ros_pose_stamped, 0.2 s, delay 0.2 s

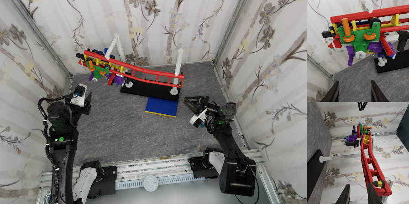R 249 -192 294, 44 89 8, 2 -10 99, 25. L 303 274 364, 96 -22 -20, -28 -87 -39, 45. Camera -129 -4 961, 50 -3 -86, -10 -99 -2
right_pose: {position: {x: 0.2485, y: -0.1922, z: 0.2944}, orientation: {x: 0.177, y: 0.655, z: 0.721, w: 0.145}}
right_gripper: {position: 0.0254}
left_pose: {position: {x: 0.3034, y: 0.2738, z: 0.3642}, orientation: {x: -0.735, y: 0.243, z: -0.630, w: 0.059}}
left_gripper: {position: 0.0451}

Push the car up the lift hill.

right_pose: {position: {x: 0.2485, y: -0.1922, z: 0.2945}, orientation: {x: 0.176, y: 0.655, z: 0.721, w: 0.146}}
right_gripper: {position: 0.0248}
left_pose: {position: {x: 0.2968, y: 0.2756, z: 0.3450}, orientation: {x: -0.755, y: 0.235, z: -0.610, w: 0.040}}
left_gripper: {position: 0.0459}
